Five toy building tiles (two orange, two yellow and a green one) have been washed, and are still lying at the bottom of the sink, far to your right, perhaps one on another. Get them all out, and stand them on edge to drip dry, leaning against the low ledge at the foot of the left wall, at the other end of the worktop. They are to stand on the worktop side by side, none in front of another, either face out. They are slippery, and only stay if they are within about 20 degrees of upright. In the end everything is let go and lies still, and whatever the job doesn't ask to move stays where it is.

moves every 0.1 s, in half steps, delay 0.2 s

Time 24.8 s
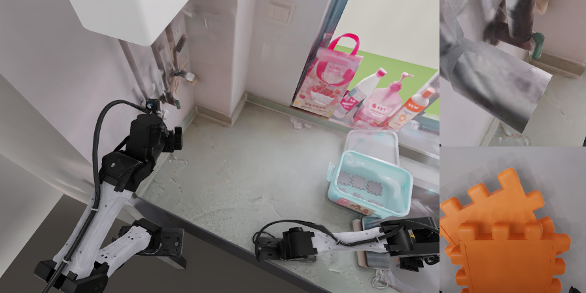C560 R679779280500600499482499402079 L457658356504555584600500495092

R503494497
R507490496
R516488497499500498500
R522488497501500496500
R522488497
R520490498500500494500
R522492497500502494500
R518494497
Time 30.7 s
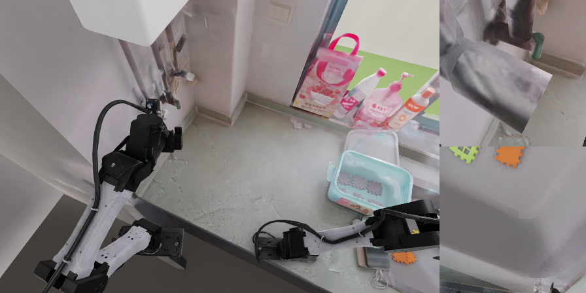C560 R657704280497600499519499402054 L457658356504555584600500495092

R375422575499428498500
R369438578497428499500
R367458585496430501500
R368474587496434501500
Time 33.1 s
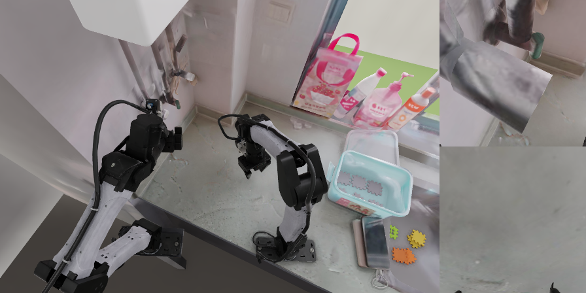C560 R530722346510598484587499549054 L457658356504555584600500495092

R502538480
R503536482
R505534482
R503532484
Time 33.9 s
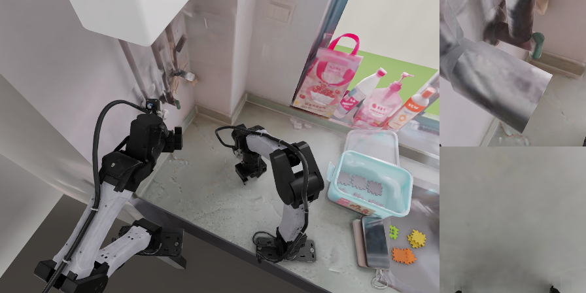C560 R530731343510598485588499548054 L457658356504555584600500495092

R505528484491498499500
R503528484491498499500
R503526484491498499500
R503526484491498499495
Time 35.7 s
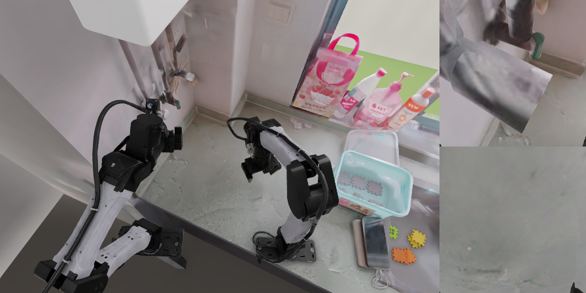C560 R541714341506599487596498526084 L457658356504555584600500495092

R640424538529550497500
R645424535530548495500
R647424528529546493500
R649422521529544491500
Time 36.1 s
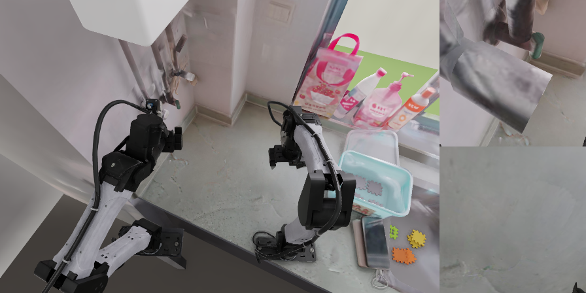C560 R564705346503600498600497492084 L457658356504555584600500495092

R649426506527546487500
R647430496527548487500
R643442474524550484500
R642444466526550482500
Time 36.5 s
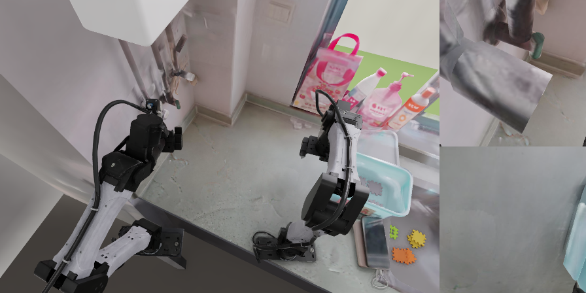C560 R589696347507599508592497461084 L457658356504555584600500495092

R636450447523552480500
R634448433524554478500
R626452415521556474500
R615460399519556473500
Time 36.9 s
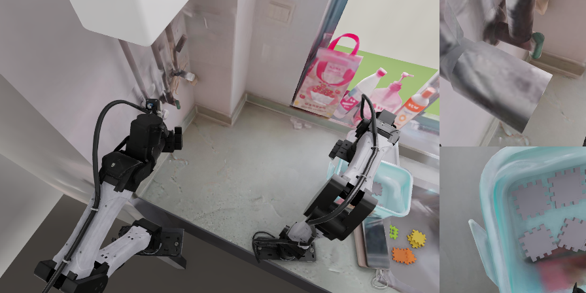C560 R613693338518597515576496435084 L457658356504555584600500495092

R601476381513554475500
R589490370510554478500
R584496365508552479500
R582496366508552479500
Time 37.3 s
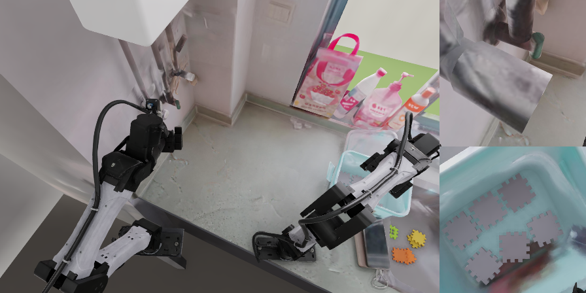C560 R633690320536592516550495413084 L457658356504555584600500495092

R580494366506550479500
R580494366509550481500
R574498374507548483500
R569506384508544487500
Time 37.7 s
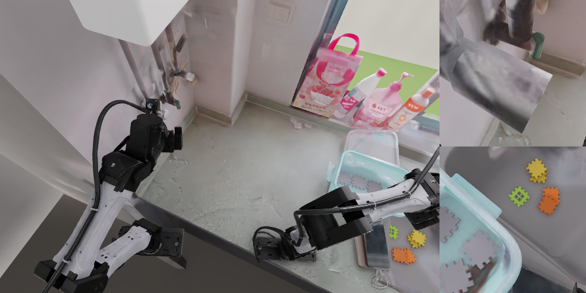C560 R648690297551585507521495402084 L457658356504555584600500495092

R557514407508538491500
R549512422506532492500
R537506443504524492500
R528500456505520494500
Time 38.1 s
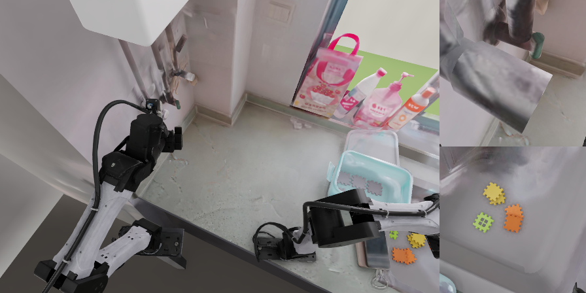C560 R659692280558581497498498400084 L457658356504555584600500495092

R516496472503512497500
R514492483501508497500
R512488492501504496500
R512486492501504496500
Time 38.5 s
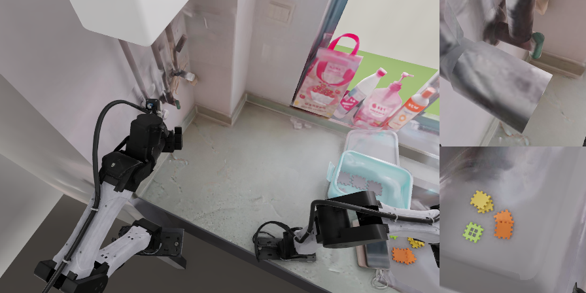C560 R661693275558581495491500400084 L457658356504555584600500495092

R510484493
R510486493
R510486493
R510486493
R510486493
R510486493
R511486495
R509484495
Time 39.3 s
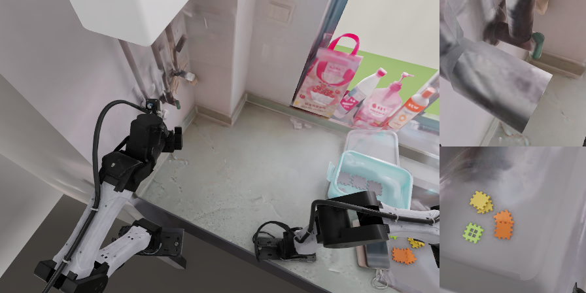C560 R661694275558581495491500400084 L457658356504555584600500495092

R508486498
R506488498
R506490498
R504490499
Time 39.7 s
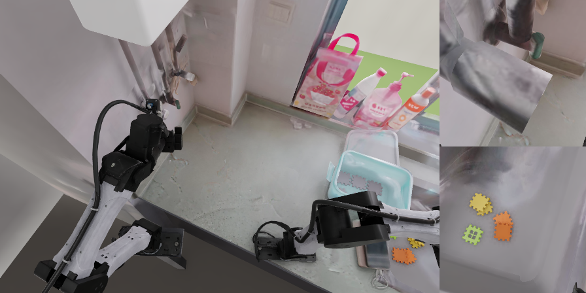C560 R662693275559580495490501401084 L457658356504555584600500495092

R503492497
R503492497
R504492499
R504492499
R504492499
R504492499
R504492499
R504492499
R504494499
R501496497
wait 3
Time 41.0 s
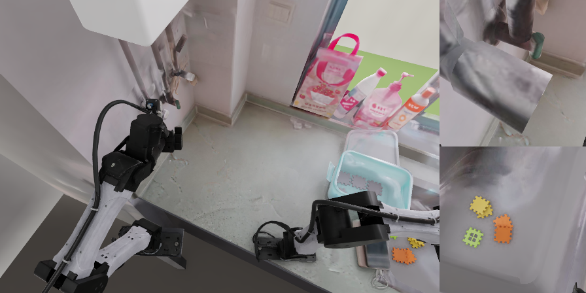C560 R663692275560580494490501401084 L457658356504555584600500495092

R504512501499500504500
R511524503501500510500
R519548509503502522500
R525568513504504532500
R539592519507506542500
R548606525507506548500
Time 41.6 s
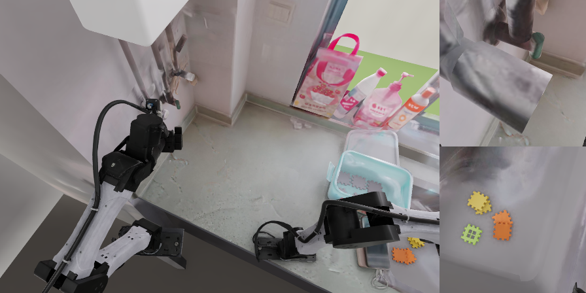C560 R666698274551586494488500401084 L457658356504555584600500495092

R556624533508506554500
R561632535509508556500
R556646533508508546500
R547656529509506535500
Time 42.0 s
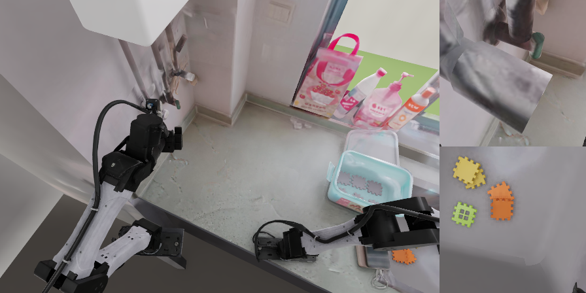C560 R675718277519598495484499401084 L457658356504555584600500495092

R524652524507502521500
R511648522505500511500
R502624518506498505500
R487614519505498509500
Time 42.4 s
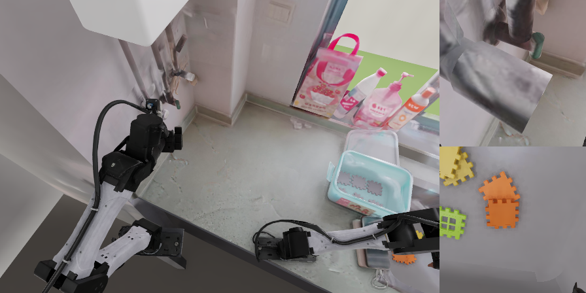C560 R683743278507600496481498402084 L457658356504555584600500495092

R474600518504498513500
R470586518504498513500
R470558518505498511500
R474536517505498509500
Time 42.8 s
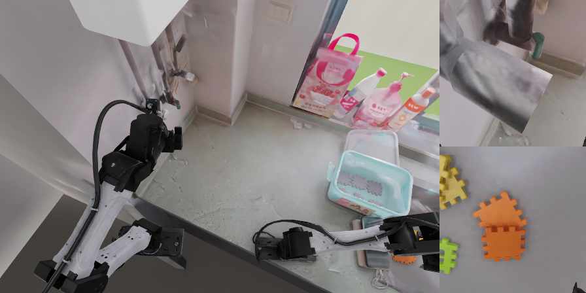C560 R685757278508600496480498402084 L457658356504555584600500495092

R474528517505498509500
R474526517505498509500
R474526517505498509500
R474526517505498509500
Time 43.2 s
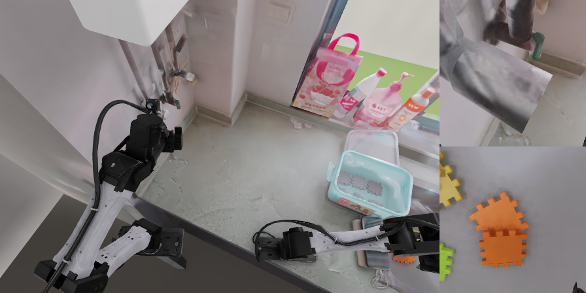C560 R685758278508600497480498402085 L457658356504555584600500495092

R474526517503498510500
R474526517503498510500
R474526517503496510500
R474526517503496510500
R474526517503496510500
R474526517503496510500
R474526517503496510500
R478522515505496509500
R485516511504498505500
R491508505
R495504504
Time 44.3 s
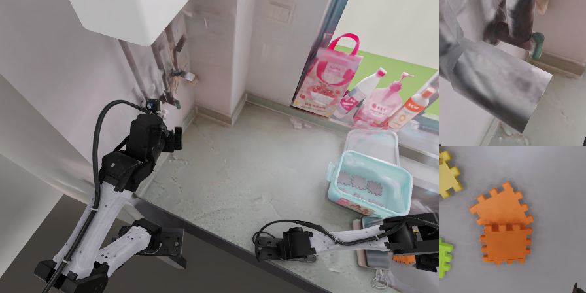C560 R682761280505600498481499402085 L457658356504555584600500495092

hold
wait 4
R499526503
R499550503
R492566502
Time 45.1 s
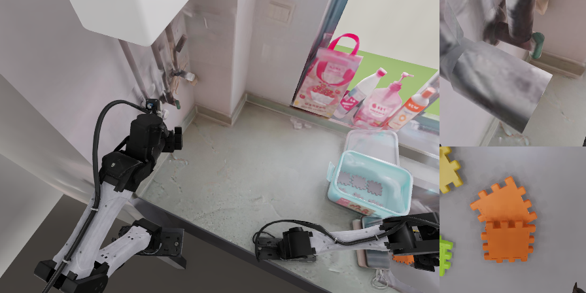C560 R682761280505600498481499402085 L457658356504555584600500495092

R486568502500500508500
R490554503500500506500
R503528501
R515512502
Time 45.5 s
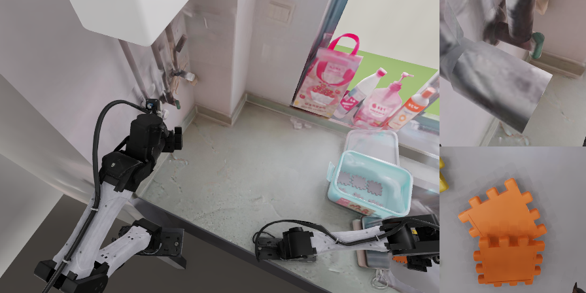C560 R679773280501600498481499402085 L457658356504555584600500495092

R521506500500500494500
R519510500
R516508499
R519506500
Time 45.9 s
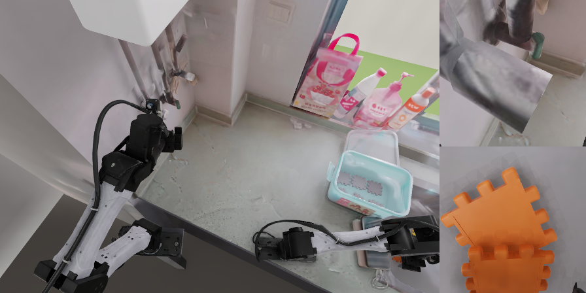C560 R679777281501600498482499402085 L457658356504555584600500495092

R523502499500500494500
R525498499501500491500
R521502500500500494500
R516508499
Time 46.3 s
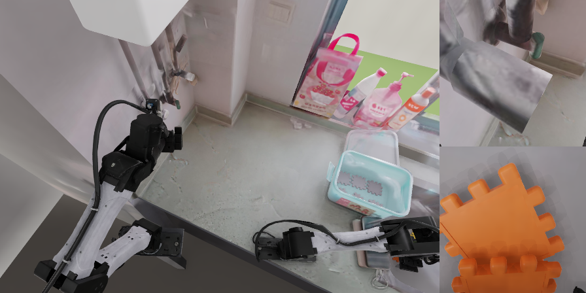C560 R679779281501600499482499402085 L457658356504555584600500495092

R515508500
R512508498
R510508499
R508508500
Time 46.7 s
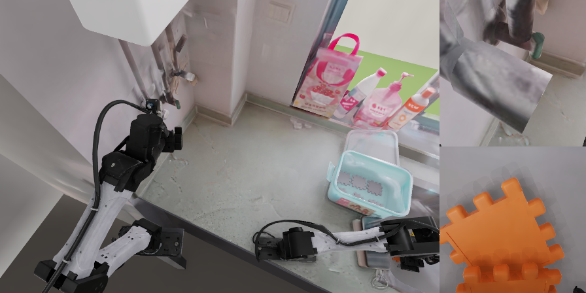C560 R680779281502600498482499402085 L457658356504555584600500495092

R508508500
R508508500
R508508500
R508508500
R508508500
R508508500
R508508500501500497460
R506508500501500497460
R503508501502500499480
R501508502503500501490
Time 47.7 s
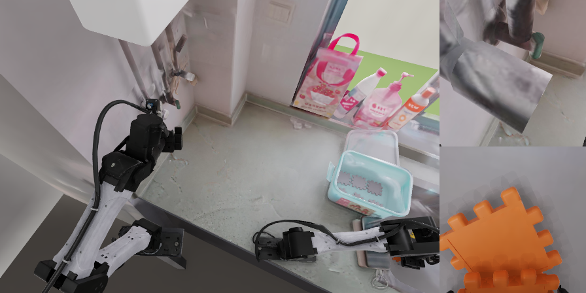C560 R681779280503600498482498402054 L457658356504555584600500495092

R501508502503500501490
R501508502503500501490
R501508502
R499508503
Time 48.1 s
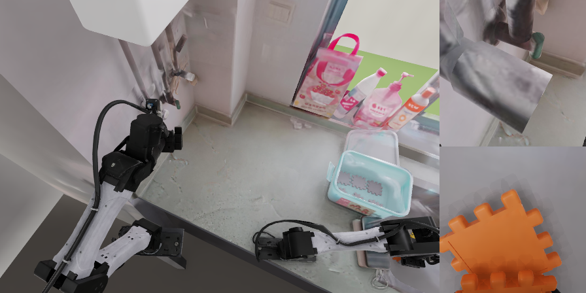C560 R681779280504600498482498402054 L457658356504555584600500495092

R499508503
R499508503
R499508503
R499508503
R499508503
R499508503
R499494503
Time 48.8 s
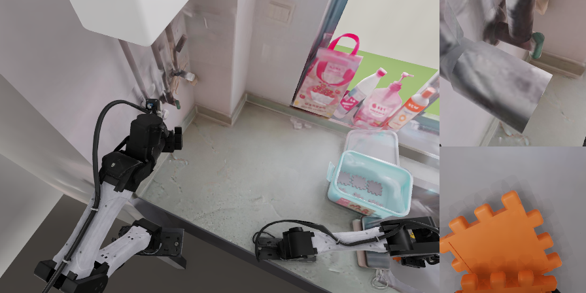C560 R682779280503600498482498402054 L457658356504555584600500495092

R499480503
R498454501
R499426498
R503382489501498496490
R512340479501496491490
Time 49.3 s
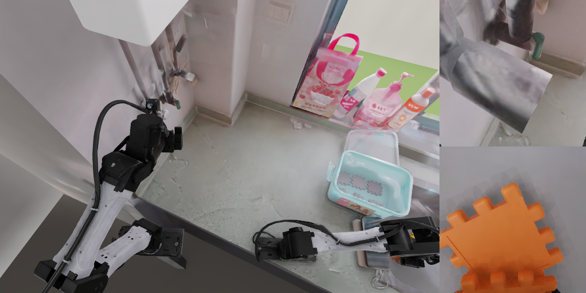C560 R679779281499600499482499402054 L457658356504555584600500495092

R523296474500492485490
R528278468500490481490
R517278466498486482490
R508284466498482482490
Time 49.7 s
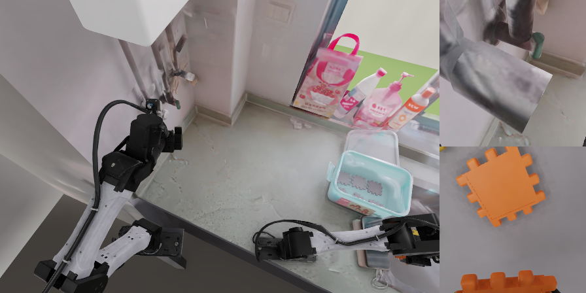C560 R676759280495600500485499401054 L457658356504555584600500495092

R491288478499474484490
R477290486499468484490
R456298499501458483490
R442306508501452483490
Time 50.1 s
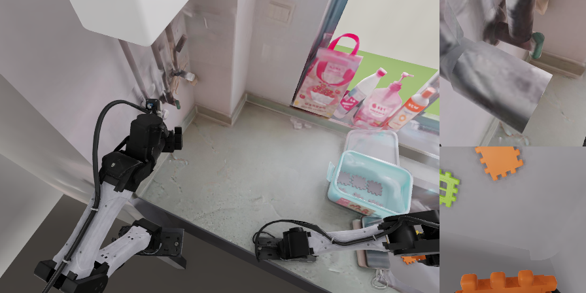C560 R671733277492600500495499400054 L457658356504555584600500495092

R419322521500444487490
R398344530500440492490
R383370547499434496490
R375384556499432496490
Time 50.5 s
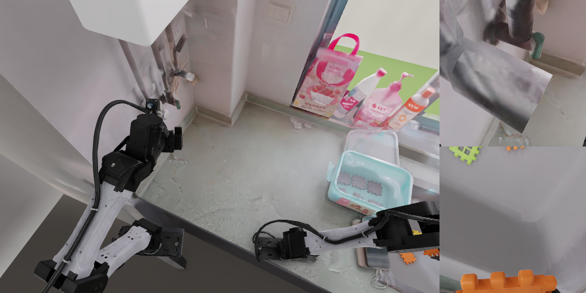C560 R659707280496600500518501402054 L457658356504555584600500495092

R369404564497430497490
R366418569496432495490
R362440574495432497490
R362458574495436497490
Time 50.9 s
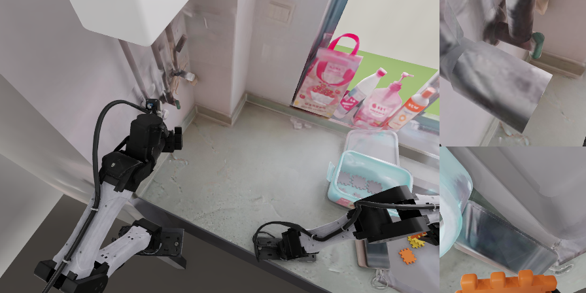C560 R639694292494600499551502414054 L457658356504555584600500495092

R362472576493438498490
R364480574493442498490
R364486574492444496490
R366488569494448495490
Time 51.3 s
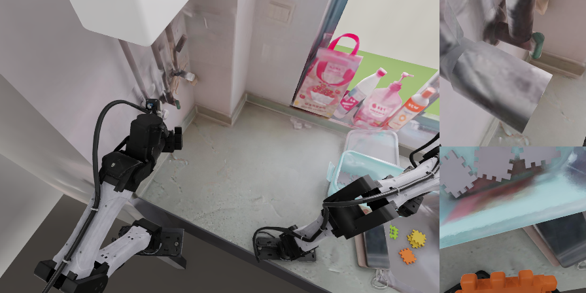C560 R617690310493600495579503439054 L457658356504555584600500495092

R365496563494450495490
R365504559494452495490
R365516550494454495490
R368526545496456495490
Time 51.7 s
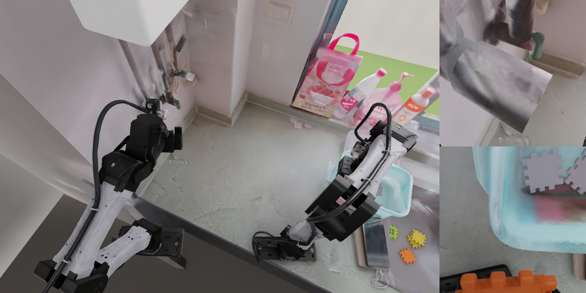C560 R593692325494599489596503471054 L457658356504555584600500495092

R370536540498456492490
R371540536500456492490
R373548529498458492490
R376554526496458495490
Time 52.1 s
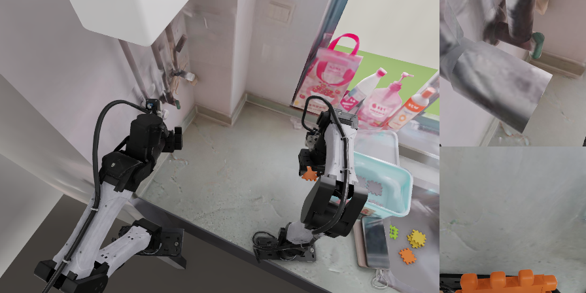C560 R568699335499599485600502504054 L457658356504555584600500495092

R378562525492458496490
R379562527494456494490
R390558524494462495490
R403550524496466495490
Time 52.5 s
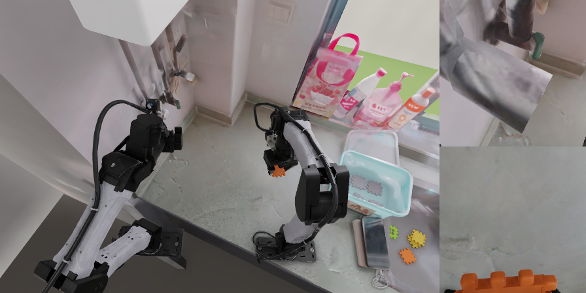C560 R545710342505598482594501534054 L457658356504555584600500495092

R429548522503480497490
R441552520508488500490
R470546505506498500490
R491544486
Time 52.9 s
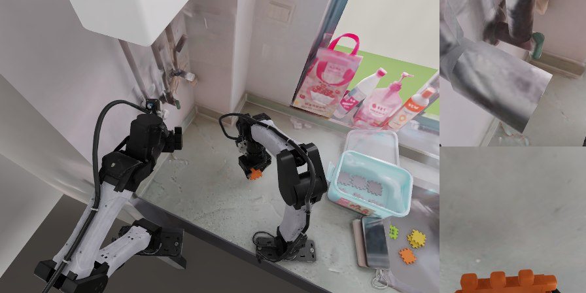C560 R530722346509598482587501550054 L457658356504555584600500495092

R509536474
R511528476
R512524477
R512524479
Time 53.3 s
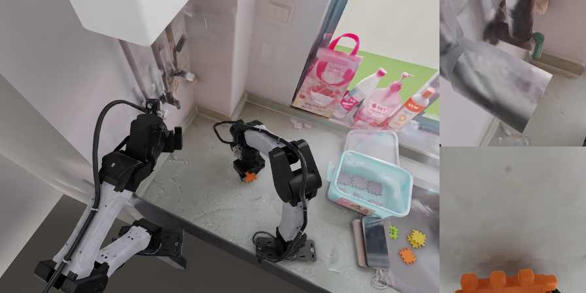C560 R529730344509598482587501550054 L457658356504555584600500495092

R512520479
R514526477
R514526477
R514526477494502495490
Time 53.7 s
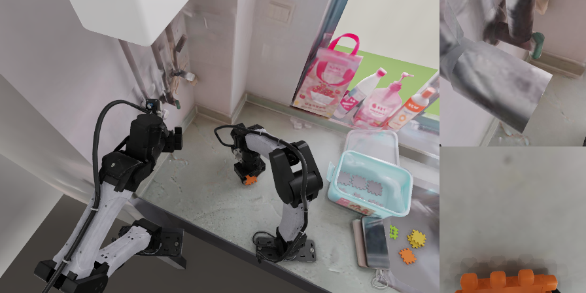C560 R529731344508598485587500549054 L457658356504555584600500495092

R514524477492500496490
R514524477492500496490
R514524477492500496490
R514524477492500496490
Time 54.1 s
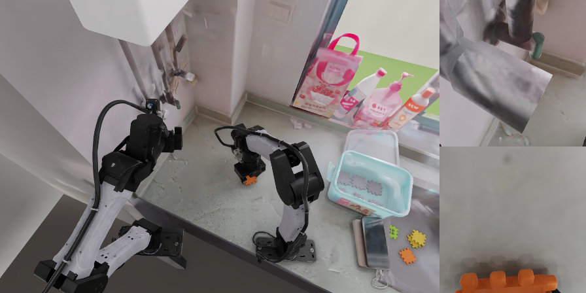C560 R529731344508599485587500549054 L457658356504555584600500495092

R514524477492500496490
R514524477492500496490
R506518486492500496505
R499512496492500496500
R499512496492500496514
R499512496495500497507
R501512497
R504512499
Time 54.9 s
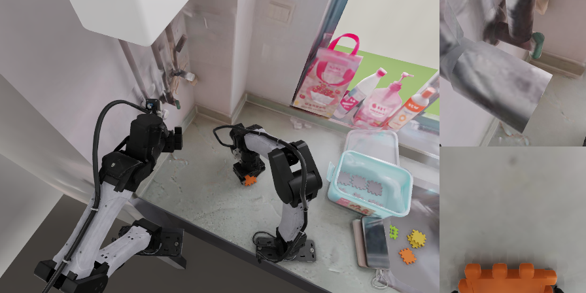C560 R528731343510598483587500550064 L457658356504555584600500495092

R504512499
R502512499
R501512497
R501512497498502501487
R504512499498502501487
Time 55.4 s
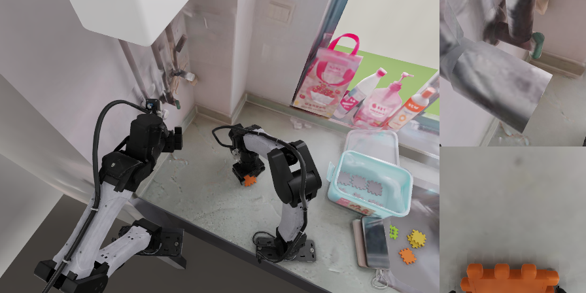C560 R528731343510598483587499550061 L457658356504555584600500495092

R499512496497502503493
R496512495497502503494
R496510495497502503494
R499510496497502503504
R499510496497502503500
R499512496497502503500
R499512496497502503500
R499512496497502503500
R498510494497502503500
R498510494
R499512496497502503500
R499512496497502503500
R499498496497502505490
R497486497500500506490
R495458497505498509490
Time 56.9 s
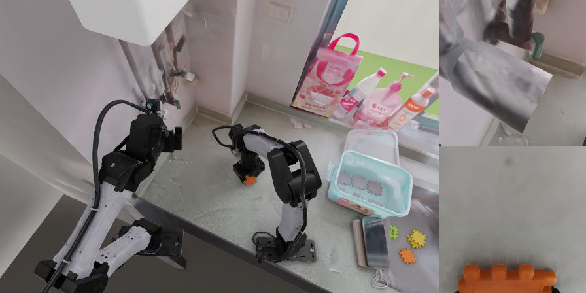C560 R529731344512598484587498550054 L457658356504555584600500495092

R492432500510496512490
R483412518519490521490
R474400544534488527490
R461416564540482534490
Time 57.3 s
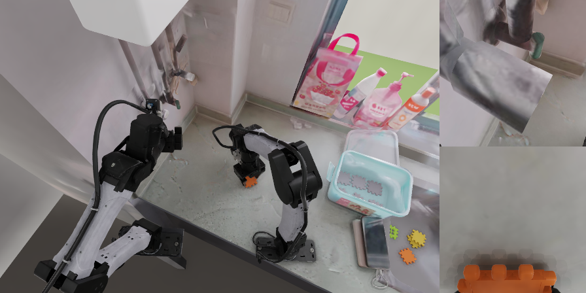C560 R528728342509598483586501551054 L457658356504555584600500495092

R456438572541480538490
R446454584542478541490
R441458587543476545490
R437458587544474547490
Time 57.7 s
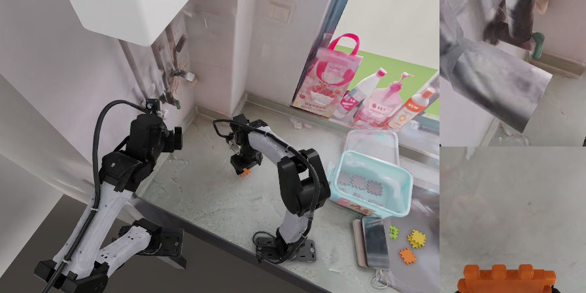C560 R520721354492600503581505559054 L457658356504555584600500495092

R439462580542472548490
R440470571538472547490
R442482564535472544490
R442494562532470542490
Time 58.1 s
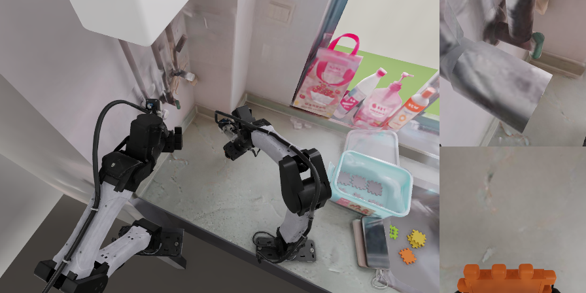C560 R509716372465589528572507569054 L457658356504555584600500495092

R443498560530470543490
R445496559530470543490
R444492557530472543490
R446490550527472540490
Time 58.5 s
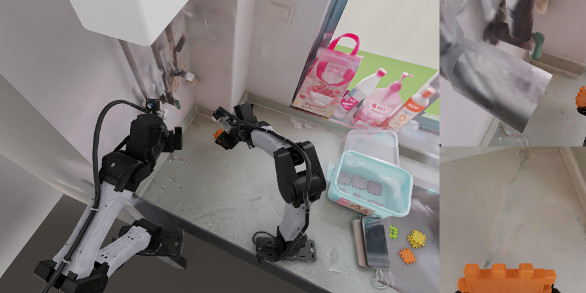C560 R498715387441570540560505580054 L457658356504555584600500495092

R452488546526474536490
R452482548523478533490
R450474555524482530490
R441486552517488522490
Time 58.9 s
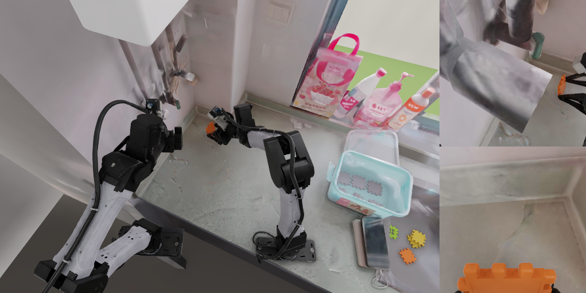C560 R488719396424551540548503587054 L457658356504555584600500495092

R431502547509494514490
R438514536502498508490
R444514528502498506490
R466510525504502505490
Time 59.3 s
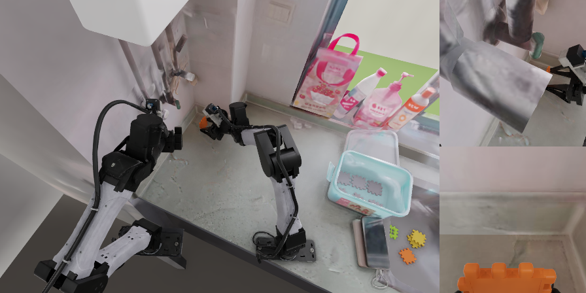C560 R479724403418542539543502590054 L457658356504555584600500495092

R481506527506506505490
R489512520503506501490
R493522517497506499490
R497520511495506497490
